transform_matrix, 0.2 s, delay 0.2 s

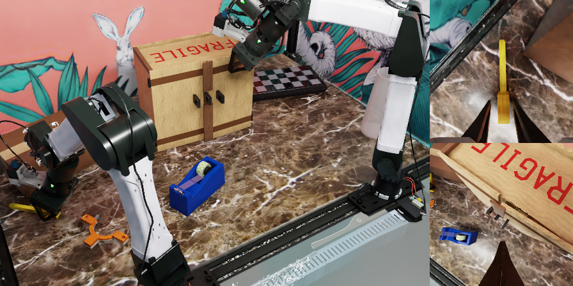R 353 -65 253, 51 31 -81, 51 -86 0, 0. L 353 442 21, 30 30 -91, 69 -72 -1, 37. Camera -474 480 797, 67 -40 -62, -51 -86 0
right matrix: 0.692 0.515 0.506 0.353 0.414 -0.857 0.306 -0.065 0.591 -0.003 -0.807 0.253; gripper: 0.000
left matrix: 0.656 0.693 0.298 0.353 0.625 -0.720 0.301 0.442 0.423 -0.012 -0.906 0.021; gripper: 0.037

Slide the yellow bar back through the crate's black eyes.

right matrix: 0.685 0.517 0.514 0.353 0.414 -0.856 0.310 -0.064 0.600 0.001 -0.800 0.256
left matrix: 0.649 0.706 0.284 0.353 0.642 -0.708 0.292 0.441 0.407 -0.007 -0.913 0.017; gripper: 0.038
